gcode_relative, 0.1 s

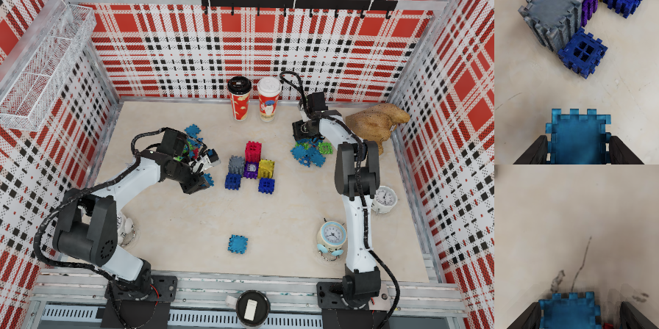R 586 -196 23, 49 14 -86, 26 -97 0, 64. L 316 151 95, 28 -46 -84, -87 -49 -2, 48. Camera -169 -8 942, 54 2 -84, 4 -100 0

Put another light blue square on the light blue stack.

T1 G91 G1 X-0.4 Y-0.4 Z0.2 A-0.2 B-0.1 C0.0 S65.4
T2 G91 G1 X-17.5 Y-5.9 Z-2.2 A-0.5 B0.3 C-4.2 S37.2
